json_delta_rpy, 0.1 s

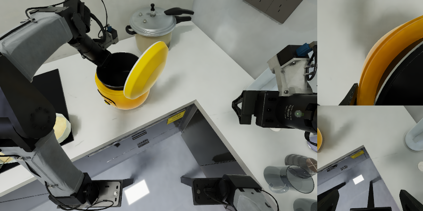R 202 -239 285, 55 -2 -83, -4 -100 -1, 92. L 482 210 150, 37 -13 -92, -56 -82 -11, 29. Camera 61 1 562, 46 -2 -89, -2 -100 1

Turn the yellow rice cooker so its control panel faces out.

{"right": {"grip": 1.00}, "left": {"position": {"x": 0.6, "y": -0.7, "z": 0.2}, "rotation": {"roll": -0.2, "pitch": -0.1, "yaw": -0.2}, "grip": 0.00}}
